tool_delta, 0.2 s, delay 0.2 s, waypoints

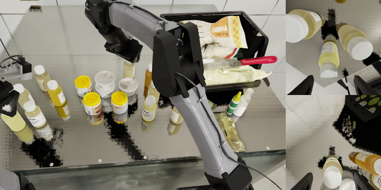R -19 472 579, 31 85 42, 83 -2 -56, 67. L -354 469 327, 1 100 -4, 86 -3 -51, 66. Camera 580, 5 77 64, 100 -6 0

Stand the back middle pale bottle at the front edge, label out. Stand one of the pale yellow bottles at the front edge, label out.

R494499511501500501499 L505489515503503500499
